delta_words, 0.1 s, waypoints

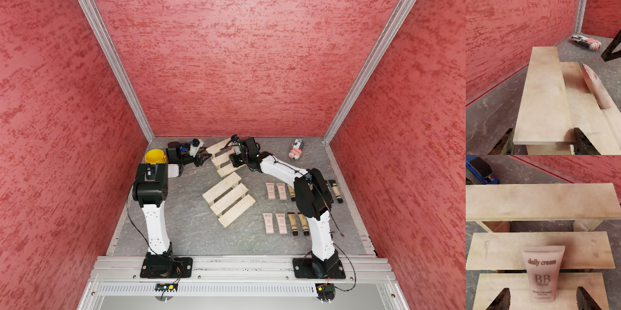R 21 766 611, -41 67 62, 84 0 55, 58. L -128 776 645, 82 20 54, 55 1 -83, 51. Camera 894, 1 78 63, 100 -1 0

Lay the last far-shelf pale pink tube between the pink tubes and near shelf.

R left 13 down 20 away 18 tipnear 1 open 1 L right 0 tipaway 0 close 7
